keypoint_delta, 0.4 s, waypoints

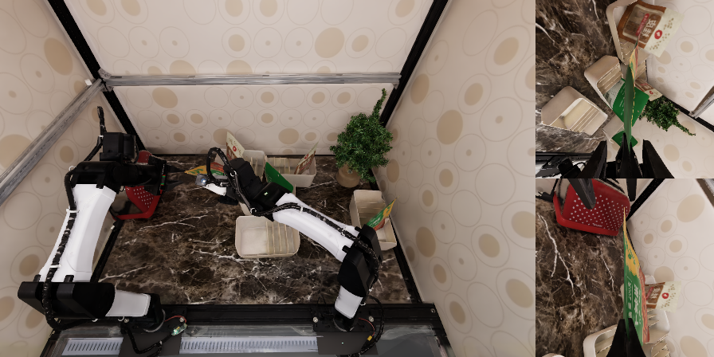R -156 591 465, -64 47 61, 27 -61 74, 1. L -272 556 461, 53 66 52, 22 -71 67, 32. Camera 889, 0 78 63, 100 0 0

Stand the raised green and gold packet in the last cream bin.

R542467474495500494497512490 L468509463506499497502505491
